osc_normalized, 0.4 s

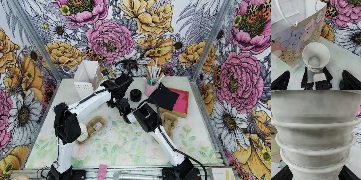R 519 121 65, 74 67 4, 67 -74 0, 76. L 462 97 237, 75 45 -49, 55 -83 9, 94. Camera -135 -59 896, 64 -1 -77, -2 -100 0

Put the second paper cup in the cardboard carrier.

[0.000, 0.000, 0.000, 0.000, 0.000, 0.000, -0.57, 0.174, 0.111, -0.102, 0.005, 0.008, 0.001, -1.00]
